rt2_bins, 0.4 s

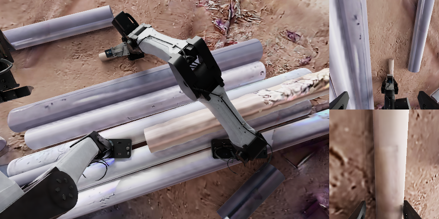R 439 183 29, 32 34 -88, 87 26 42, 51. L 205 376 348, 32 19 -93, 89 27 36, 95. Camera 44 19 707, 17 1 -99, 0 -100 -1

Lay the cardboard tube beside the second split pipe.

0 124 89 161 125 132 99 116 128 128 128 128 128 128 0
